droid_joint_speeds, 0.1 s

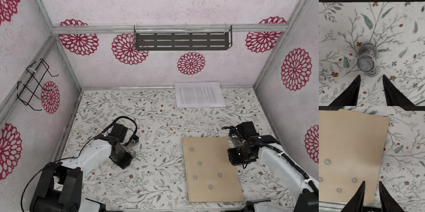R joints 5 70 45 -53 -2 -1, 226 -276 77, 20 4 -98, 13 -99 -1, 30. L joints -16 83 44 -42 5 22, 241 222 38, 15 -13 -98, -62 -78 1, 49. Camera -123 56 882, 64 0 -77, -1 -100 -1

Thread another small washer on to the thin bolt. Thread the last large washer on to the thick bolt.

[0.66, -0.18, -0.47, 0.34, -0.04, -0.01, 0.67, -0.01, 0.02, -0.03, 0.02, 0.00, -0.02, 0.48]
